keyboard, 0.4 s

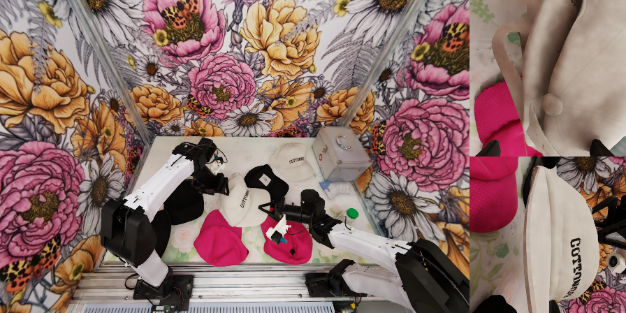R 107 656 295, -91 29 30, -27 -96 10, 4. L -56 627 344, 40 91 -4, 88 -40 -25, 66. Camera 795, 0 76 64, 100 0 0

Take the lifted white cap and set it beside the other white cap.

R> d1 w1 x4 L> d1 f15 w1 x1
